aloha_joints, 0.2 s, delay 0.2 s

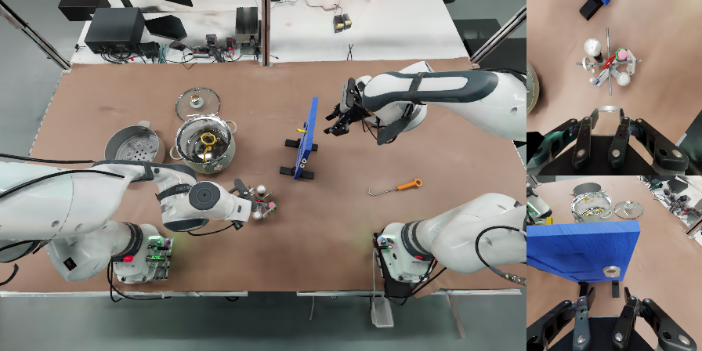R joints 35 -9 -7 -147 53 151 -92, 426 -231 218, 11 53 -84, 98 -21 -1, 58. L joints -51 -7 -29 -160 -3 159 -20, 90 139 113, 5 -8 -100, -84 -54 0, 44. Camera -51 22 935, 35 1 -94, 0 -100 -1
[-0.882, -0.123, -0.504, -2.795, -0.049, 2.775, -0.353, 0.51, 0.618, -0.151, -0.120, -2.560, 0.924, 2.633, -1.606, 0.68]

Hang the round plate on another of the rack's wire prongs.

[-0.869, -0.074, -0.509, -2.765, -0.009, 2.765, -0.400, 0.05, 0.618, -0.151, -0.120, -2.560, 0.924, 2.633, -1.606, 0.68]
